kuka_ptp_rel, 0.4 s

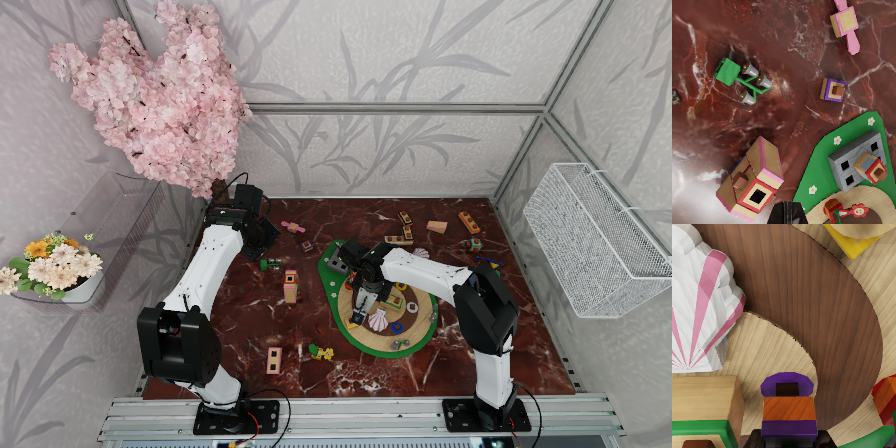R joints 45 115 87 -56 13 -109, 309 -46 53, 23 -9 -97, 44 90 2, 25. L joints -7 91 85 -58 4 -51, 378 246 189, 42 -13 -90, 61 -70 39, 0. Camera -128 68 882, 64 -1 -77, -1 -100 0

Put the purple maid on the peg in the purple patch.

R: PTP_REL {A1 0.03, A2 0.47, A3 -0.60, A4 0.83, A5 0.02, A6 -0.41}
R: GRIP(0.0)
